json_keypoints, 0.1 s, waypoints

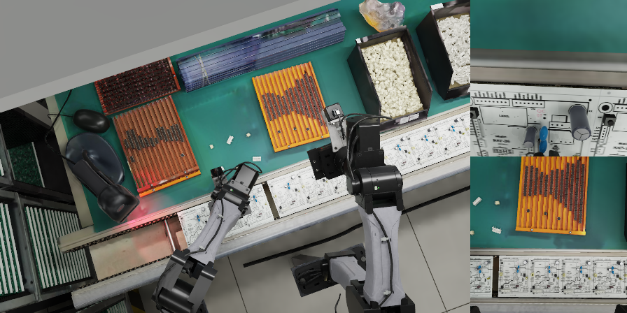R 280 -277 316, 46 -2 -89, 1 -100 2, 92. L 243 -17 15, -2 5 -100, 2 -100 -5, 5. Camera 149 -5 1337, 18 -6 -98, -33 -94 0
{"right": {"points": [224.6, -275.0, 422.0, 279.4, -220.9, 314.3, 280.6, -332.8, 316.8]}, "left": {"points": [245.1, -22.7, 134.8, 243.4, -29.5, 14.4, 242.9, -4.0, 15.6]}}

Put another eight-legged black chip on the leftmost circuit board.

{"right": {"points": [224.4, -275.0, 422.1, 279.3, -220.8, 314.4, 280.5, -332.8, 316.9]}, "left": {"points": [245.5, -31.3, 141.1, 245.2, -41.3, 21.0, 245.0, -21.0, 21.1]}}
